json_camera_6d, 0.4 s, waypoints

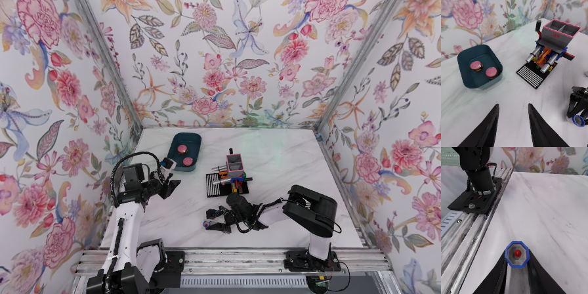R -51 334 812, -87 39 30, -13 -77 63, 28. L -193 134 787, 51 -14 85, 78 50 -39, 47. Camera 882, 1 -63 -77
{"right": {"position": [-0.051, 0.334, 0.812], "rotation": [-0.476, -0.503, -0.721, -0.135, -0.769, 0.625], "gripper": 0.028}, "left": {"position": [-0.193, 0.134, 0.787], "rotation": [0.367, -0.858, -0.360, 0.777, 0.495, -0.389], "gripper": 0.047}}

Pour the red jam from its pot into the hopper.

{"right": {"position": [-0.049, 0.333, 0.808], "rotation": [-0.474, -0.497, -0.727, -0.146, -0.769, 0.622], "gripper": 0.000}, "left": {"position": [-0.193, 0.134, 0.787], "rotation": [0.363, -0.862, -0.354, 0.780, 0.488, -0.390], "gripper": 0.047}}
